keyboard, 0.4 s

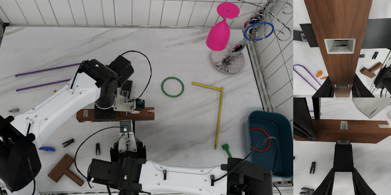R -7 741 192, 0 67 75, 100 -7 6, 38. L -80 726 277, 0 100 -1, 3 -1 -100, 32. Camera 849, 6 90 42, 100 -6 0

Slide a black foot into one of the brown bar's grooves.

R> f1 s1 k1 z15 L> d2 r1 s1 x12
